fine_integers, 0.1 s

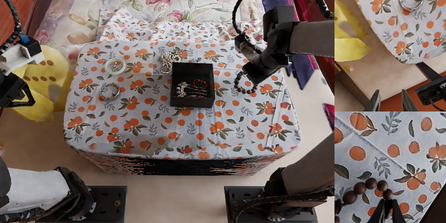R 372 -251 44, 35 -9 -93, 49 -83 26, 13. L 210 351 163, 13 -9 -99, -50 -86 1, 32. Camera -34 23 565, 47 0 -88, 0 -100 0
37236,-25129,4403,28033,8229,4634,1331,21015,35078,16268,29739,-8029,2354,3185

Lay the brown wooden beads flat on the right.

37623,-25145,2365,28324,8328,3973,620,21017,35072,16238,29732,-8028,2344,3120
